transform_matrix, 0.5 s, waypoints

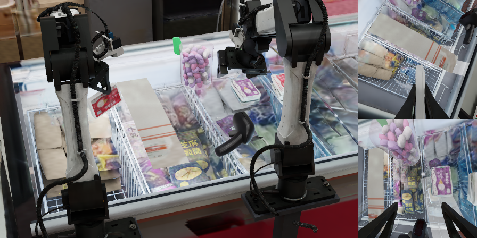R 409 -251 522, 52 12 -85, -6 -98 -17, 84. L 408 109 542, 10 -49 -87, -89 -44 15, 15. Camera -874 312 1351, 78 -25 -58, -30 -95 0
right matrix: 0.852 -0.062 0.520 0.409 -0.142 -0.983 0.117 -0.251 0.503 -0.174 -0.846 0.522; gripper: 0.084
left matrix: 0.451 -0.887 0.099 0.408 -0.753 -0.438 -0.491 0.109 0.478 0.147 -0.866 0.542; gripper: 0.015

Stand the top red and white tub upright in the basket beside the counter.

right matrix: 0.882 -0.004 0.472 0.427 -0.009 -1.000 0.008 -0.311 0.471 -0.012 -0.882 0.509; gripper: 0.086
left matrix: 0.165 -0.981 0.102 0.419 -0.909 -0.191 -0.371 0.148 0.383 -0.031 -0.923 0.507; gripper: 0.012
